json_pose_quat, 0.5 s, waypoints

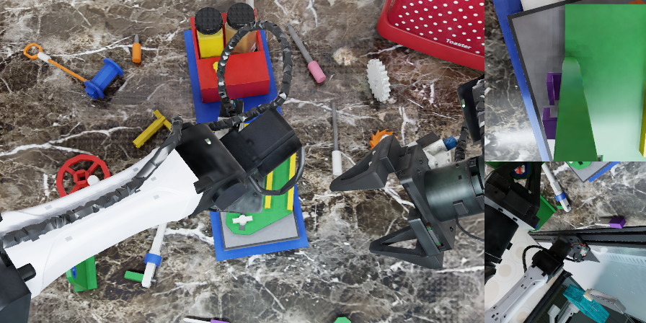R 172 -136 233, -5 77 -64, -61 -53 -59, 94. L 252 22 85, 25 -3 -97, -9 -100 1, 7. Camera 1 -2 853, 36 1 -93, 0 -100 -1
{"right": {"position": [0.172, -0.136, 0.233], "rotation": [0.394, -0.861, 0.280, 0.160], "gripper": 0.094}, "left": {"position": [0.252, 0.022, 0.085], "rotation": [0.010, 0.991, -0.046, 0.128], "gripper": 0.007}}

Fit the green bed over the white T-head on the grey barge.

{"right": {"rotation": [0.394, -0.861, 0.279, 0.160], "gripper": 0.095}, "left": {"position": [0.247, 0.028, 0.083], "rotation": [-0.010, 0.989, 0.077, 0.126], "gripper": 0.000}}
